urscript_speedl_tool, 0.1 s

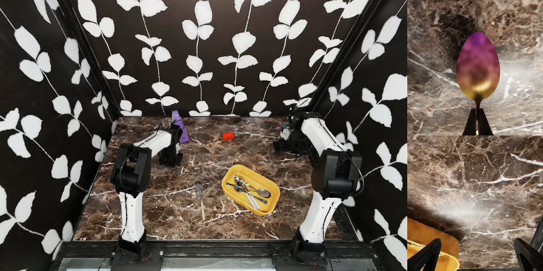R 388 753 495, 0 100 -1, 100 0 -2, 92. L -147 839 479, -2 100 -5, 99 1 -15, 3. Camera 877, 1 77 63, 100 -1 0

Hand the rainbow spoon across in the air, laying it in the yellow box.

speedl(in_tool([0.000, 0.000, 0.000, 0.00, 0.00, 0.00]), a=5) # right
rq_move(0) # right
speedl(in_tool([-0.018, 0.050, -0.091, 0.00, 0.02, -0.26]), a=5) # left
rq_move(255) # left
